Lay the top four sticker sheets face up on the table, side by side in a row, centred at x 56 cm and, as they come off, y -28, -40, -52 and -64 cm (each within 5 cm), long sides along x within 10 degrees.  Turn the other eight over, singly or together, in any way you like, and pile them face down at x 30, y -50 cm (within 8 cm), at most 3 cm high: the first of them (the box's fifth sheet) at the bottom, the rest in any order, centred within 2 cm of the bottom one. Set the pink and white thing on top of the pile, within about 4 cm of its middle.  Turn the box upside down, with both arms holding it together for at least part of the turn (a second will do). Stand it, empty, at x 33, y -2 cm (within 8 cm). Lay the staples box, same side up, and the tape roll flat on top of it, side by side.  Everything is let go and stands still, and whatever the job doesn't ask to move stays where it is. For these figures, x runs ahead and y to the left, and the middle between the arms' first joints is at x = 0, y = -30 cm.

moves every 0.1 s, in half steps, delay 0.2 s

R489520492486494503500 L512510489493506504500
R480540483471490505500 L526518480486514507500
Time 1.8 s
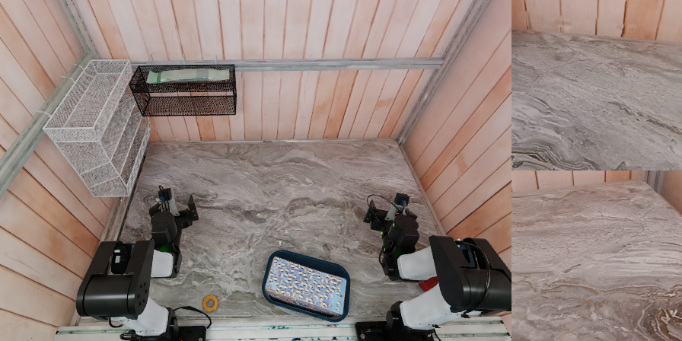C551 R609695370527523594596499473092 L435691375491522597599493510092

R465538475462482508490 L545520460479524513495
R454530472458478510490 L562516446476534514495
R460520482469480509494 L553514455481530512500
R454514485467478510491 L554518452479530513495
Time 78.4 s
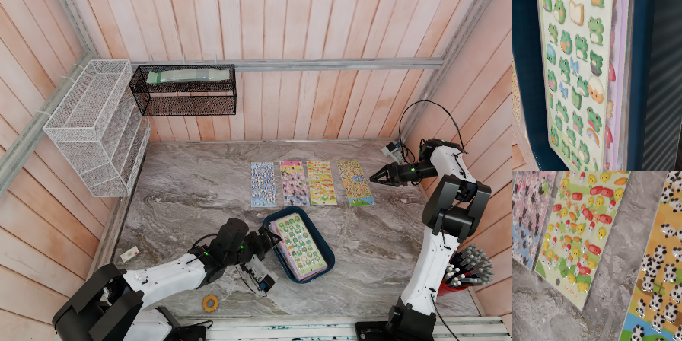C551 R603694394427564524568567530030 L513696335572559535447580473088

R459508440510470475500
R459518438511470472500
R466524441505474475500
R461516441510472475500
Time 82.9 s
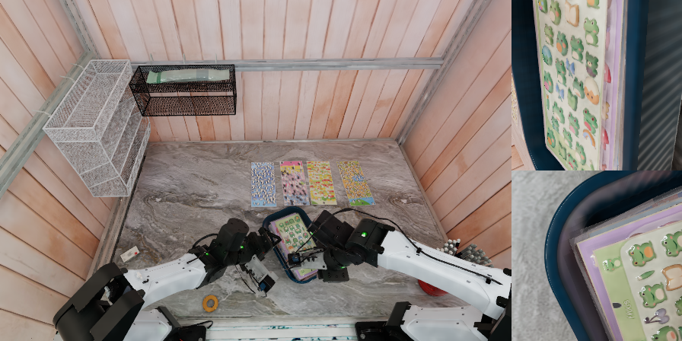C551 R543691316476597510497489599034 L513697335572560535446580473088

R506510504502504495500
R502508504
R501504502
hold
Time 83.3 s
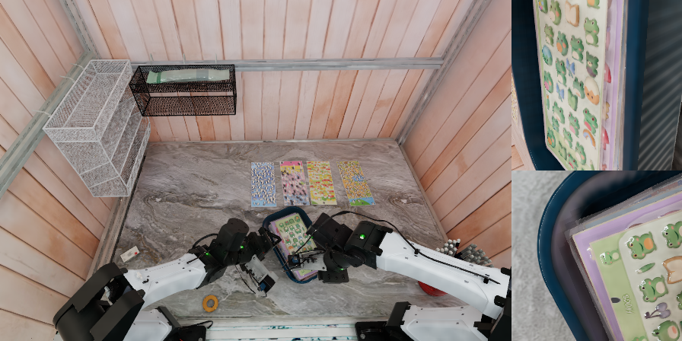C551 R544693317479597512498487599034 L513697335572560535446580473088

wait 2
R503502501503492496500
R505504502507486492500
R506506504512476485500
R506510504516468478500
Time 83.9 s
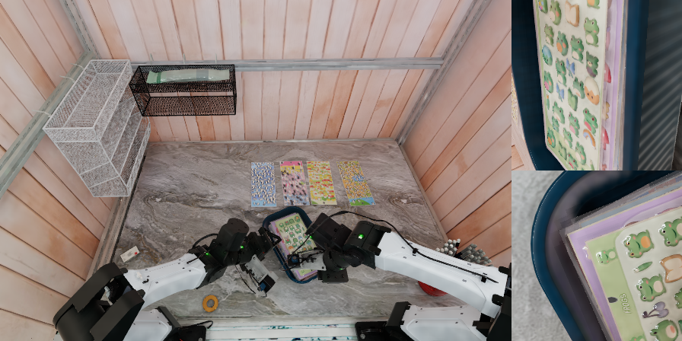C551 R544693317480597513498486599034 L513697335572560535446580473088

R507510505520462474500
R508510507522460473500
R505508506523460475500
R504508507522460478500
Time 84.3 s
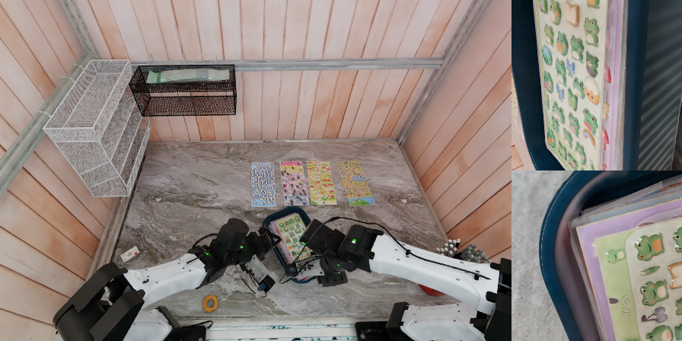C551 R544695317487598517482481596034 L513697335572560535446580473088

R497520508517468485500
R493530508512478489500
R496544506508486494494
R499550503504492496494
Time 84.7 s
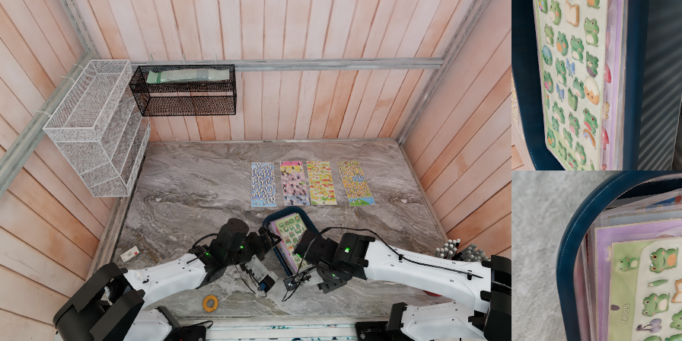C551 R544698316493597524464475590034 L513697335572560535446580473088

R500534504504494498500
R497516504502496499483
R499504503502496499483
R503500501501496497479
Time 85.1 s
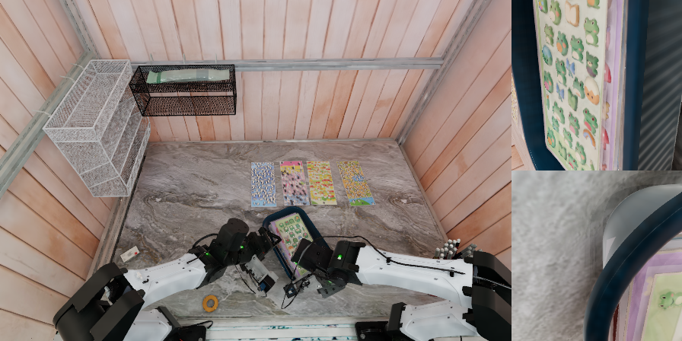C551 R545705316496597524460476588026 L513697335572560535446580473088

R504500500501496497487
R504498498499496498493
R503498496497494499494
R502496495494492505494
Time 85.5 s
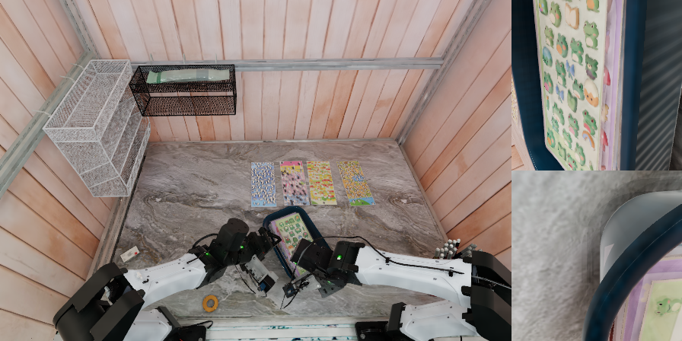C551 R544705316495597525460475588008 L513697335572560535446580473088

R501492493490490512494
R502486495485490523494
R501480493479488533494
R501478493476490537494
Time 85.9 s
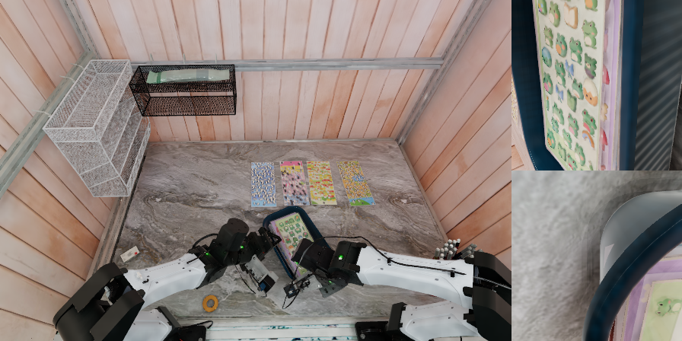C551 R545705317493597525459475588008 L513697335572560535446580473088

R501482493479490533494
R497484490483490529494
R500488491487494522494
R501490493489496519494
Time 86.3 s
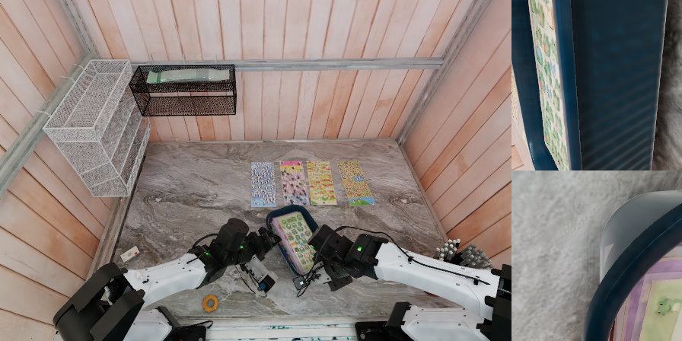C551 R547703318479596517463476590008 L513697335572560535446580473088

R503490496490498516494
R502492495493498513494
R499494494494498510494
R498494492495498507494
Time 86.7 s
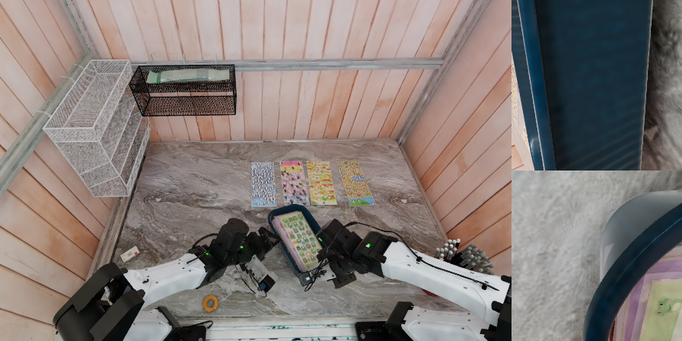C551 R548702319473595515465476590008 L513697335572560535446580473088

R498494492495498507494
R498494492495498507494
R498494492496498506494
R496496493496498504494
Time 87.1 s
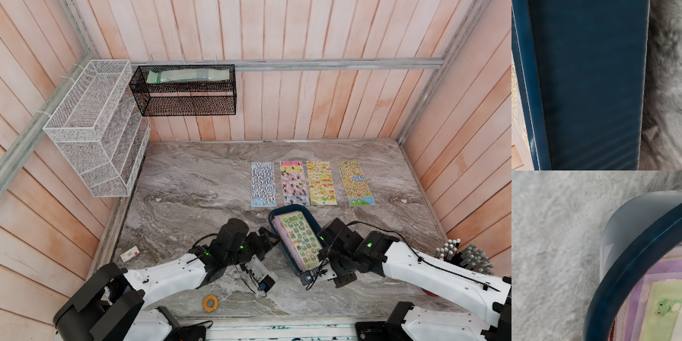C551 R548702319472595514465476591008 L513697335572560535446580473088

R496496493
R497498495
R497498495
R497498495
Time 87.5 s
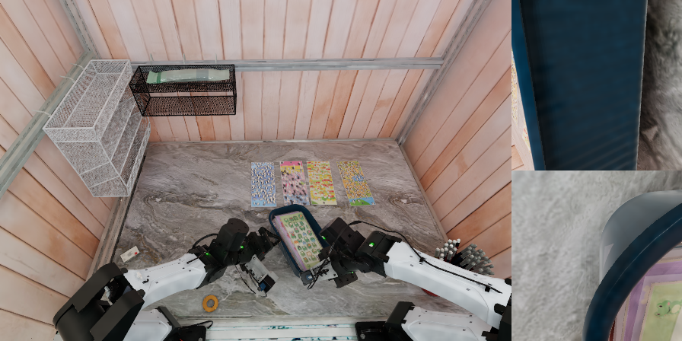C551 R548702319470595514466476591008 L513697335572560535446580473088

R497498495
R497498495
R497498495
R498498496
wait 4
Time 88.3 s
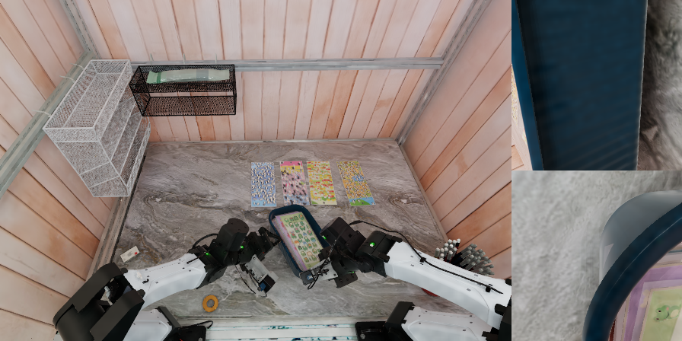C551 R548701318470594513466476591008 L513697335572560535446580473088

L511500508502498499500
L522502518504498496500
L543514528506496495500
L553520534506496495500
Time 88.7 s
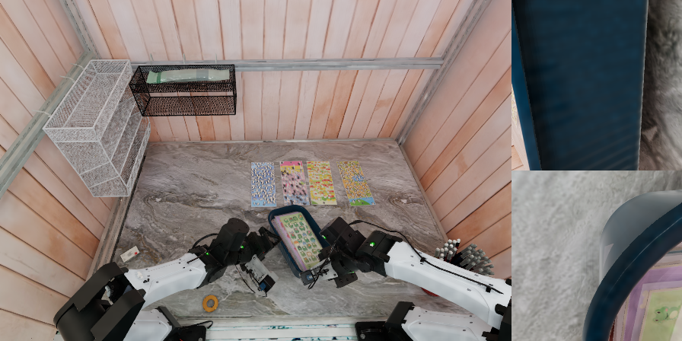C551 R548701318469594512465477591008 L513698335572560535446580473088

L548510528507496492500
L542504526507496492495
L536502522507496492495
L537508520504498496500
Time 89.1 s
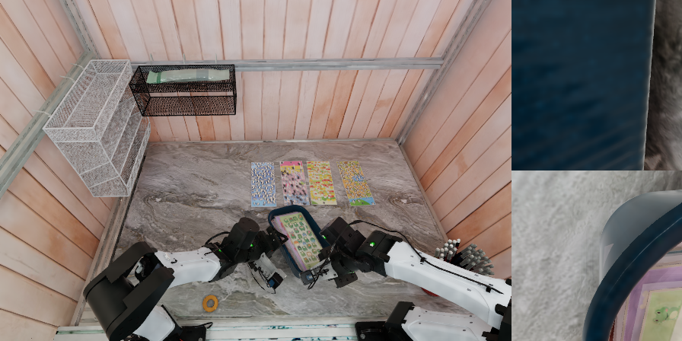C551 R548701318469594512465477591008 L519703339571561535446579472088

L530510516
L523506511
L520506508
L518506504501498497500
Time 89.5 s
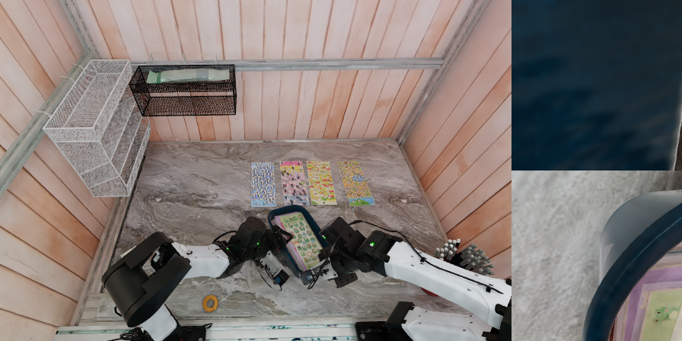C551 R548701318469594512465477591008 L523706341571560536446580473084

L518508504
L518508504499500498500
L515508504
L510506502500500500495
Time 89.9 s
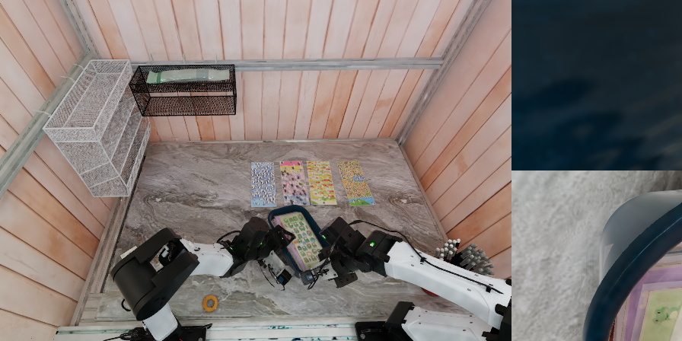C551 R548701318469594512465477591008 L525708342571560536446580473084

L507504496500500500495
L505500497500500500491
L504502496500500500491
L504502496500500500491
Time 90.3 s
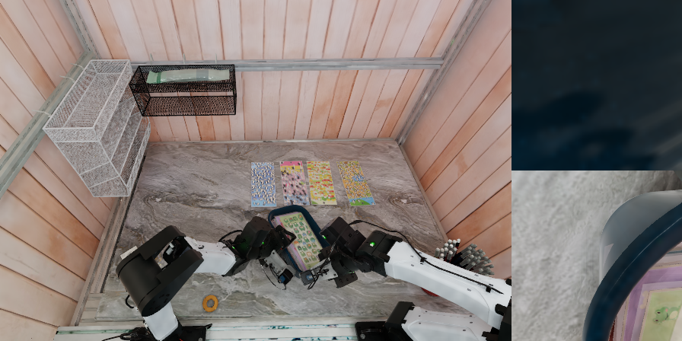C551 R548701318469594512465477591008 L526708343571561535446579473078

L503504496500500500491
L503504496500500500491
L503504496500500500491
L503502496500498500491
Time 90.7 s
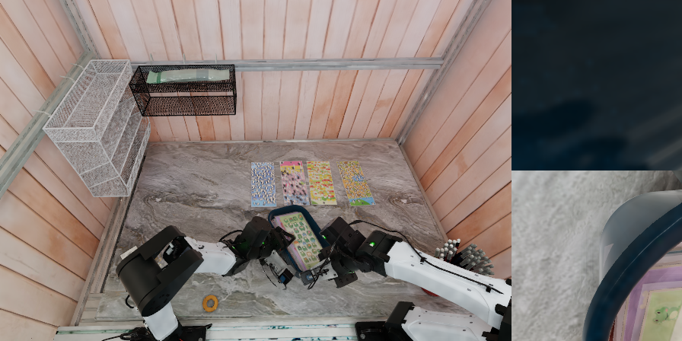C551 R548701318469594512465477591008 L527708343571561535446580473065

L501504497500498500491
L501504497498500501491
L501504497500500500495
R496496496496498509494 L498498496496500506495
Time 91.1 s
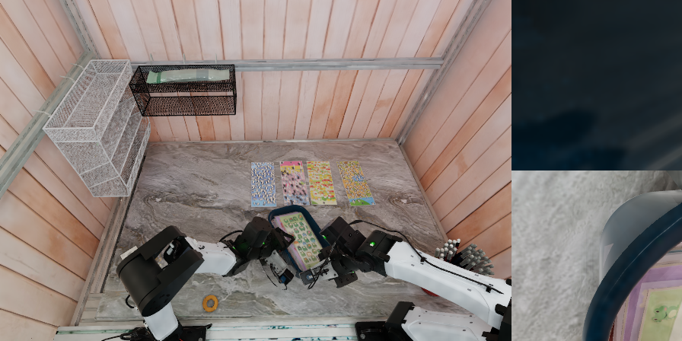C551 R548701318469594512465477591008 L527708343571560536446580473058

R488490490489496519494 L498490496493502513495
R484482486484494530494 L494478496488502524506
R478474482479494542494 L487470493483504533500
R473470482478494549494 L482464491481504541500
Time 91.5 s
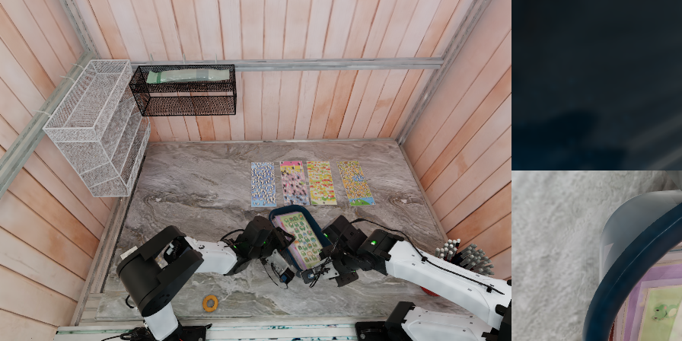C551 R548701319467594511467478592008 L527708343570562535444578472058

R471468483481492552494 L478462487480506544500
R470470484484492553494 L475462486480506544500
R469470487487490554494 L475460486480506544500
R471470492490490555494 L478460491481506543500
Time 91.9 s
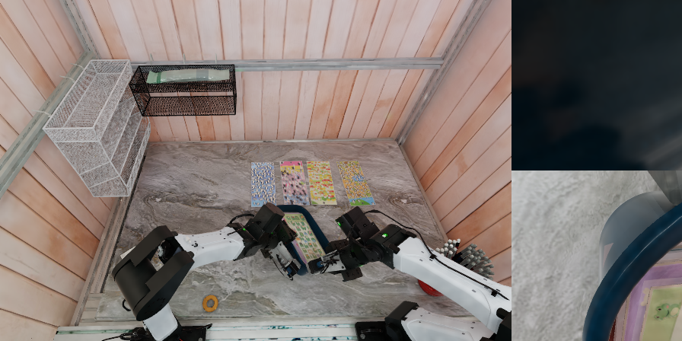C551 R548697318450587502475483596008 L527703343558577527431564466057

R473472496491492554494 L481462494481506543500
R473474496493492553494 L483466493481506543500
R471476497494492555494 L480468492481504543500
R471476497496492554494 L480468492481504543500
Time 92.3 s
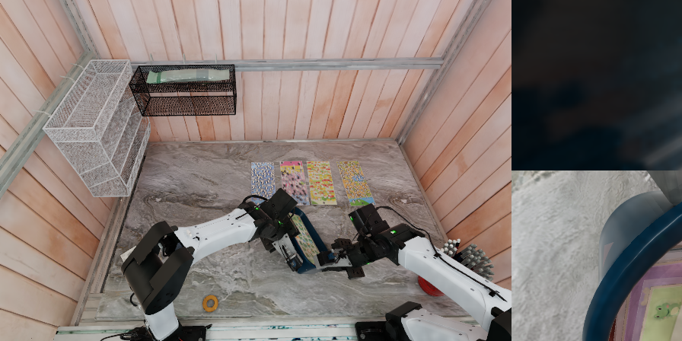C551 R547694318432573496482488598008 L525698343540590518418543463057

R472476498498494553494 L482468491483502542500
R475478499498494553494 L483468493482502540500
R475482499498494550494 L485470492482502540500
R481488498501496542494 L487476491484500535500
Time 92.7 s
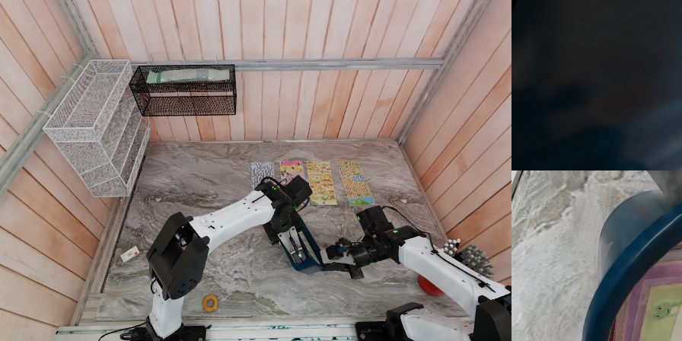C551 R546693318418557493487494599008 L524694343519598508410521462057

R485494496501496533494 L489478488487500527500
R488494495505496520514 L491484487490498516500
R491498496508494512512 L492486488493496508500
R495500487508492507521 L493490490495498503500
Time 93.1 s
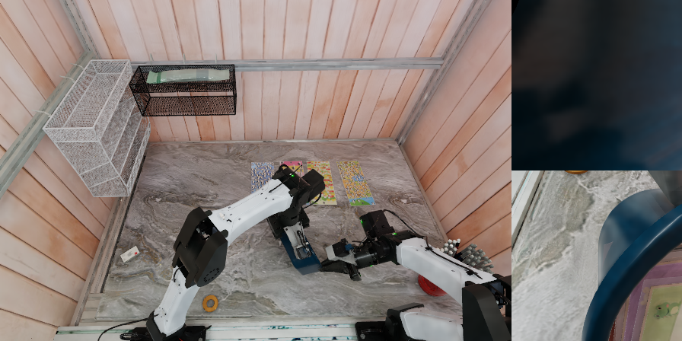C551 R544693318409542491490498599008 L523692344501600502407502463057

R501506475504490503512 L486488489
R524496477500492500507 L485486492
R546486484 L485486492
R561480510488508495500 L485486492
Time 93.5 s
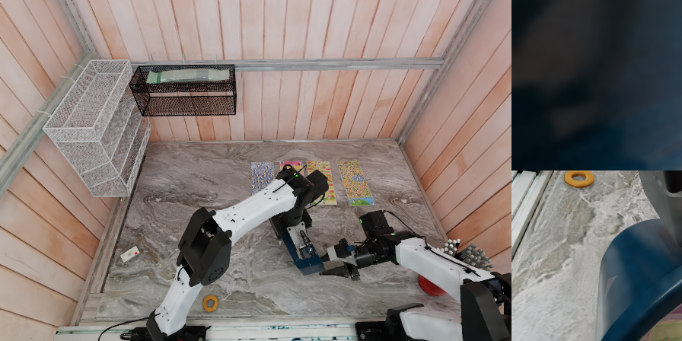C551 R544692317408538490486494599030 L525692344500600502407501463057

R563480522482518491500 L490486494
R556488517470522486500 L495488494
R551498512461524481500 L498490496
R552508514458524474496 L499492498499478498500
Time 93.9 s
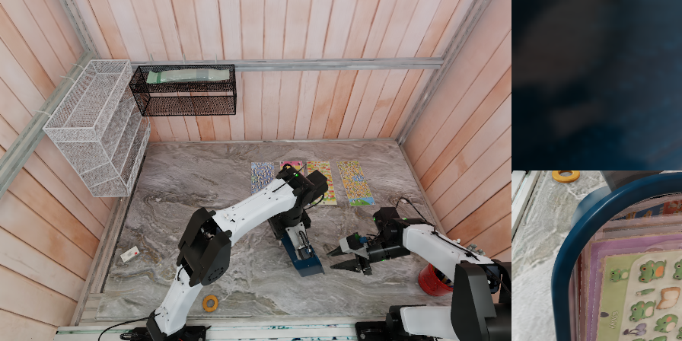C551 R552688322408538495494499600030 L523692342498600500407499463057

R556514514456526471500 L499494498498454496500
R559524528461518468494 L500494500498426496500
R560532539470508468500 L503494501500408496500
R559538546476502470500 L501494502500400496500
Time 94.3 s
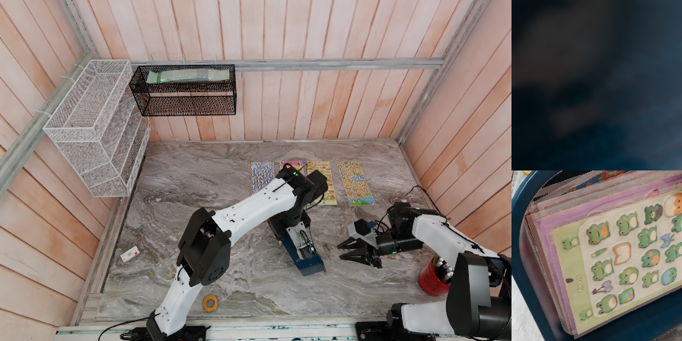C551 R560687327410545502509514599026 L523691342498600499412498453057

R557544547485494470500 L501494502500396496500
R556544548491488473500 L501494502500394496500
R553548552495482473500 L501494502500392496500
R539538529496484479500 L501494502501420497500
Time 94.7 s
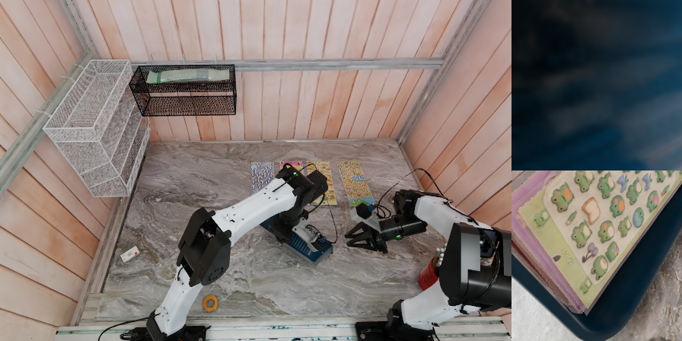C551 R568690338416554500514522597024 L523691342499600499442498419057

R539536528498482479495 L501494502501418497500
R542536530496482479495 L501494502501412497500
R549542549495480478500 L502494504500400496500
R549546547495480478500 L502494504500398496500
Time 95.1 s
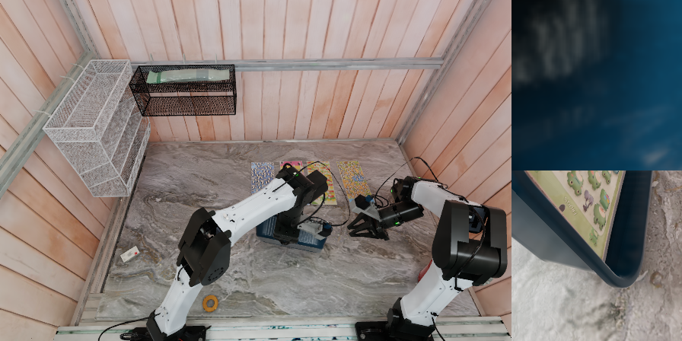C551 R573695348420560495509520598021 L522691341499600498481498402057

R543542536495482480500 L503494505501402497500
R538534521494484483500 L501494506503414496500
R533528512492486484500 L501494506504426498500
R530524505491490487500 L502494508504440498500
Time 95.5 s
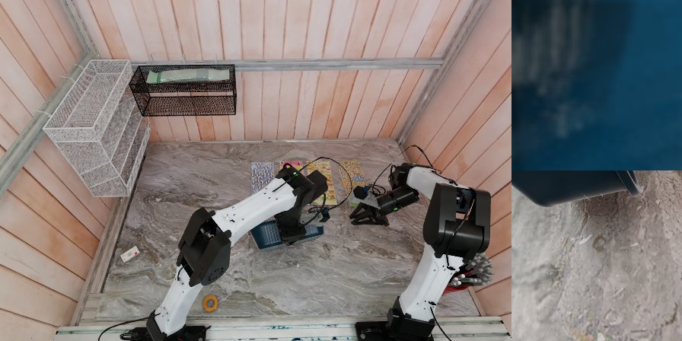C551 R578700359425565491503517599019 L522691340500600497526497404057

R525522501492492488500 L502494508504440498500
R521520498492494488500 L502494508504442498500
R519520497493494490500 L502494508505444497500
R517518498493494490500 L503494510505446497500
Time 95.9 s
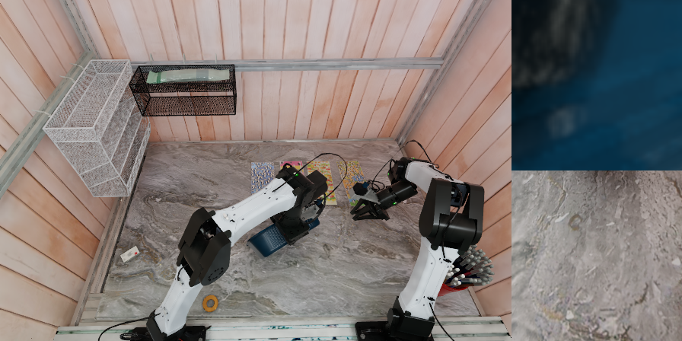C551 R581702364427567490500516599019 L522691340500600497554497416057

R517520498491494491500 L503494510505448497500
R517520498491496491500 L501494511505450497500
R515518495491496491500 L501494511505458497500
R514516488491496491500 L501494511505426497500
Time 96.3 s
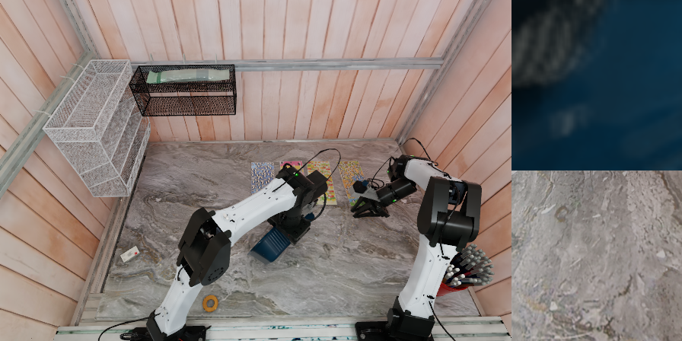C551 R582703367428568490500515599019 L522691340501600496573497432057

R512514485492496493500 L501494511504392498500
R512514483492496493500 L501494511504364500500
R512514483492496493500 L499494512504348500500
R512514483490496494500 L500494513504364500500
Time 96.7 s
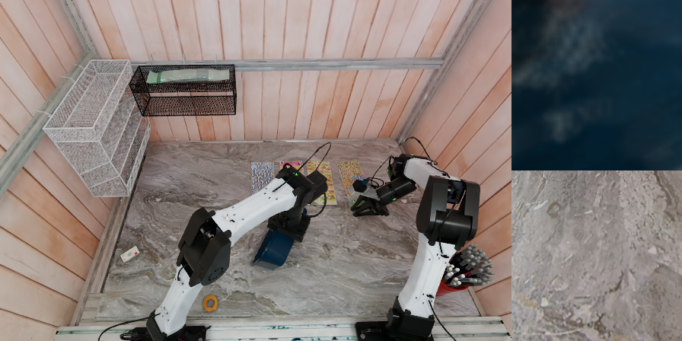C551 R582703368428569490499514599019 L523691339502600496592497462057

R510512484490498494500 L499494512504382500500
R508510489493498495500 L500494513506422499500
R505504493 L500494513506452499500
L500494513508476498500
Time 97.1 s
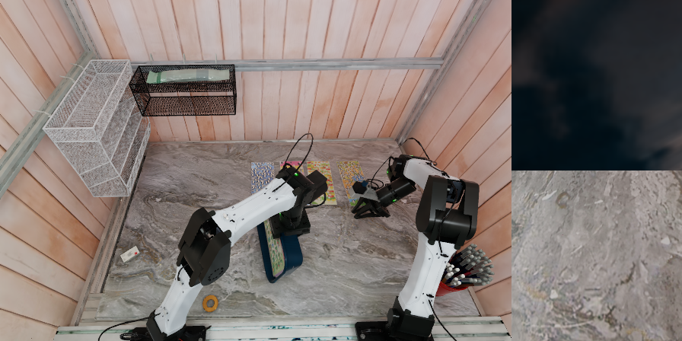C551 R583705366430570486498518598019 L523691339502600497597499522057

L499494512508486498500
L499494512508492498500
L496494511507494501500
L496494509507498501500
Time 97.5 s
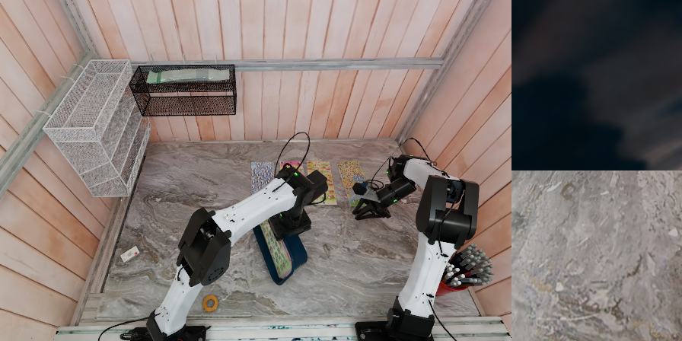C551 R584705365431571485498519598019 L524691339503600498593498536057

L493494508
L495494507
L494498505
L494504501
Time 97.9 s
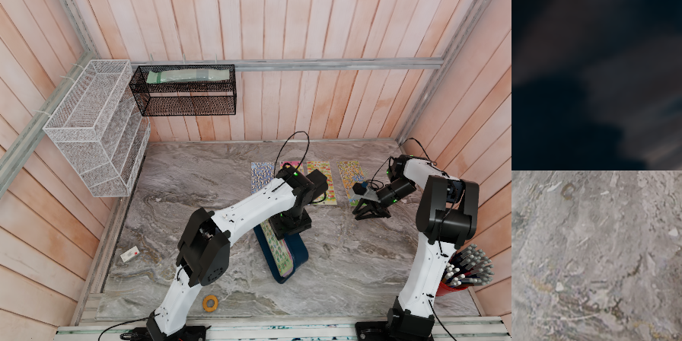C551 R584705365431571485498519598019 L524690340504600500593497537057

L496506500
L497504499
hold
hold
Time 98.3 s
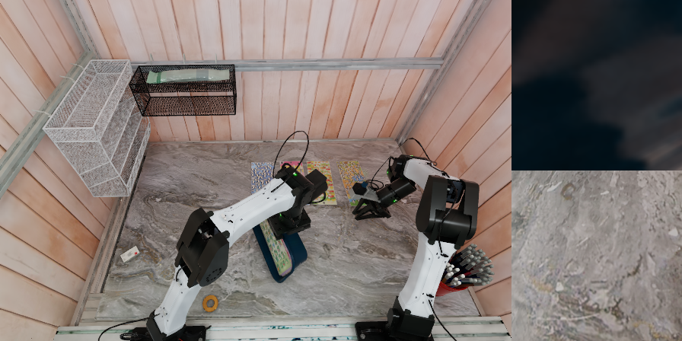C551 R584705365431571485498519598019 L523691340503600501593497537057

R498502501 L517496507504496489500
R499504503 L535494516510494479500
R499506503501500502495 L553488520517490467500
R499508503503500501495 L569480521520486456500
R499512503 L580474520524486450500
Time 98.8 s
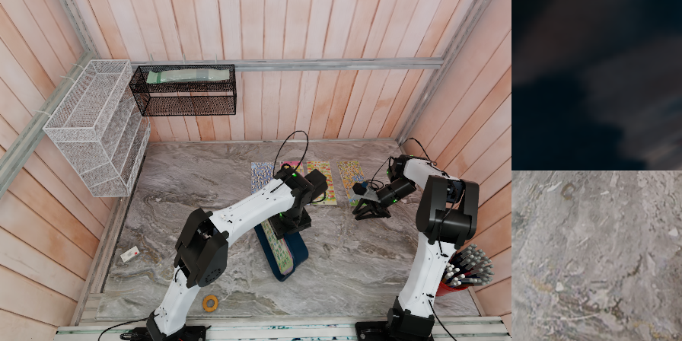C551 R584705365431571485498519598018 L525691342506600504592493538057

R499516503 L589468520524486445500
R498518505 L597466518526486440500
R498520505 L600462517527488437500
R498524505503500501495 L601460518528488436500
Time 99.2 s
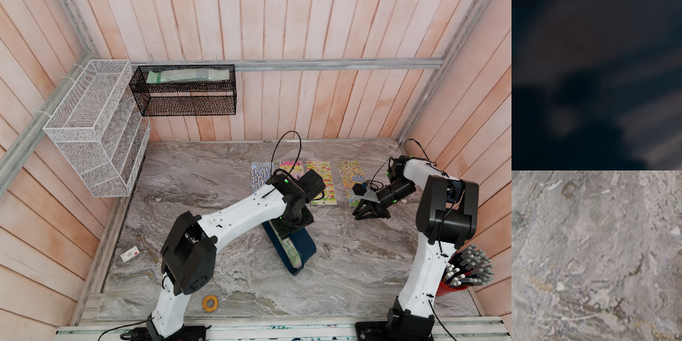C551 R584706365431571485498519598015 L530689344522596516586473544057

R497528504501500502495 L603454522530490435500
R497530504 L605450525533490432500
R497530504 L600448525536492430500
R497528504 L592448527539492431500
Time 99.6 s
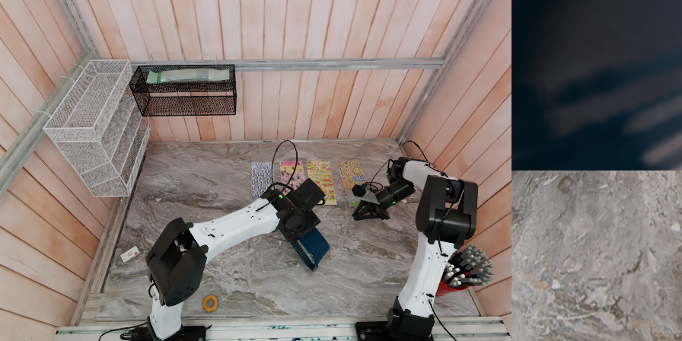C551 R584708365431571485498519598011 L539688345541587528574451545057

R497528504 L589444529543494429500
R498526505 L584444529544494428500
R497526504 L580446525546496427500
R497524504 L573450519547498429500
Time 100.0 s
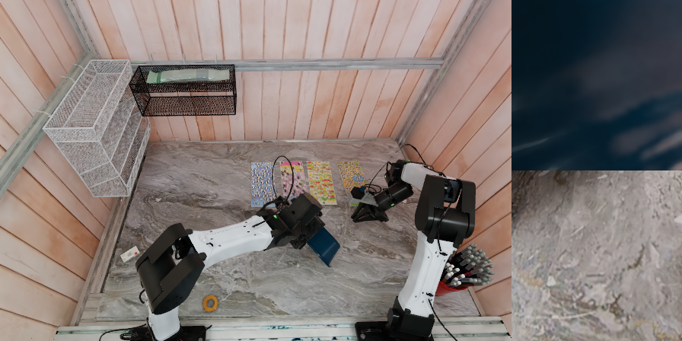C551 R584711365431571485498519598011 L546690346557571540559430540057

R497522504 L566452516547498429500
R497520504503500501495 L564454515545498430500
R497520504501500502495 L562456516547498429500
R497520504503500501495 L556464510546498432500
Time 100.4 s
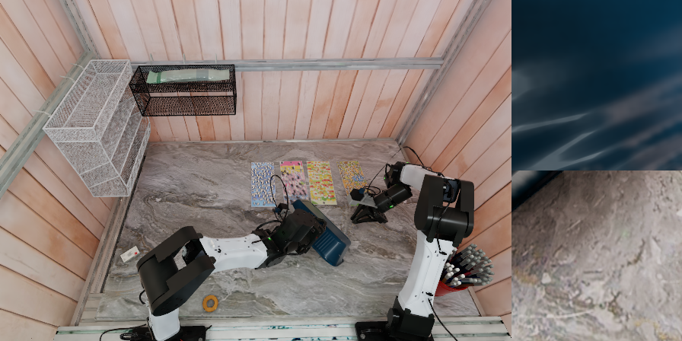C551 R584713365431571485498519598008 L551692347570549552540413528057

R496520506 L549468504544498433500
R490522503 L542480499538500443500
R481526498503502501500 L536488495534502452500
R471524488 L525504492526502467500
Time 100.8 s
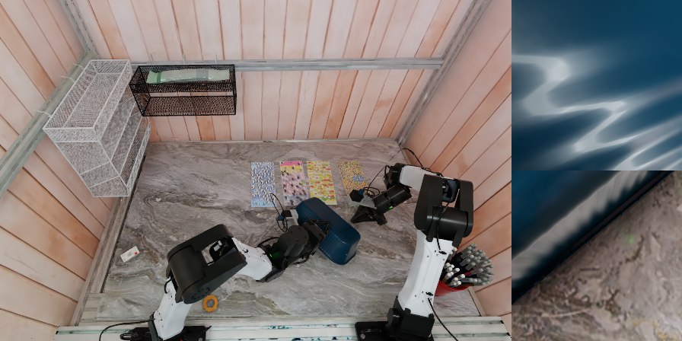C551 R584714365431571486498518598000 L557696349577524560519403515057

R466516486 L520520490519504479500
R464502491 L514518488512504487514
R469488500507500501500 L512520489506506495500
R479488506509500500500 L512520487503506501509
